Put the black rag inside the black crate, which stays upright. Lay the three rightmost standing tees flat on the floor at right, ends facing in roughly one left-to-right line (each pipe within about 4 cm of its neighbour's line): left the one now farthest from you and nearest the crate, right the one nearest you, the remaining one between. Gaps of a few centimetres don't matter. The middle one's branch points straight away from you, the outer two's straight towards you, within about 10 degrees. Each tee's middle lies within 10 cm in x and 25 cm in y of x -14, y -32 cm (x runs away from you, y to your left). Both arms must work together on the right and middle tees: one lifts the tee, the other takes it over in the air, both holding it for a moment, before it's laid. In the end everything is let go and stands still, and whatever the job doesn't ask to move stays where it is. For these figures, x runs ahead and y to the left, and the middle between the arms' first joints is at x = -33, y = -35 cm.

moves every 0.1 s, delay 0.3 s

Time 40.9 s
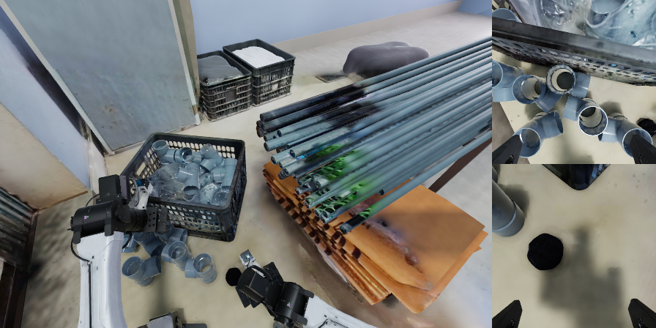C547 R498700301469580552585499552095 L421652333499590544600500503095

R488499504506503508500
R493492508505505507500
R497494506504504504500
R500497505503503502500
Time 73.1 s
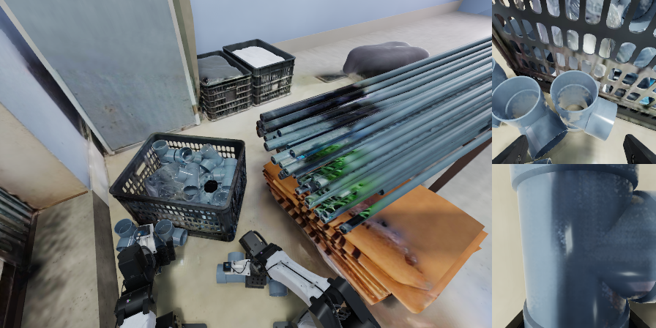C547 R496718311473596507504494600067 L416683331485553584598500518083

R504489498 L494512527
R506478498 L493508529503500501500
R507466498 L493504530505500502500
R509456497 L493503530506499502500
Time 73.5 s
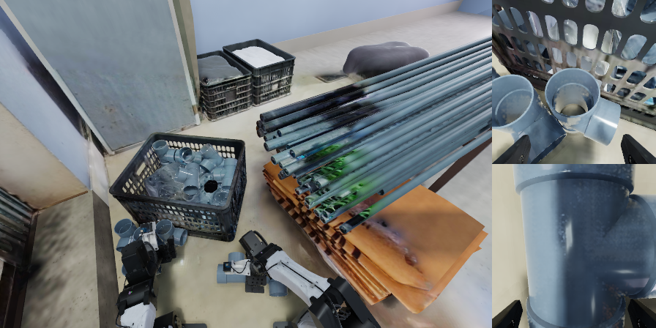C547 R497718311473596507504494600094 L416688334487556582599499517079

R512453494 L494503530506499502500
R511468491498497499500 L494502526505499502500
R509483489497496498500 L494498523506499502500
R506495489496496498500 L495494517506499502500
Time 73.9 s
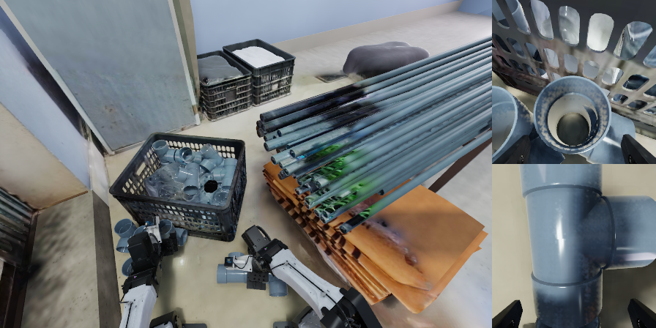C547 R498709312472595509506492600094 L414694342487558580599499517079

R504497492498497499500 L497492511505500502500
R501496496 L497492507504500502500
R500495497 L498494505
R500495499 L498495504
